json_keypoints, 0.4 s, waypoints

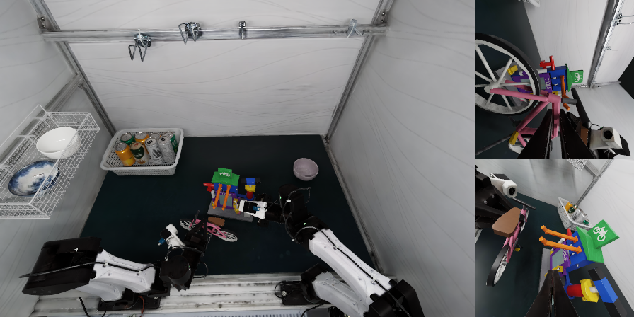R 227 -81 198, 39 85 -34, 86 -22 45, 0. L 181 53 173, 96 -28 -3, -2 -15 99, 9. Camera -138 -58 879, 65 -1 -76, -2 -100 -1
{"right": {"points": [179.4, -183.5, 239.2, 218.1, -79.0, 193.8, 235.4, -83.3, 202.9]}, "left": {"points": [65.6, 86.1, 175.9, 180.5, 50.4, 186.8, 181.0, 54.7, 158.4]}}

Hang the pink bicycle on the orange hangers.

{"right": {"points": [179.4, -183.0, 240.2, 217.1, -78.2, 194.3, 234.4, -82.3, 203.4]}, "left": {"points": [79.2, 86.4, 174.1, 194.6, 53.5, 184.6, 195.1, 54.9, 164.6]}}
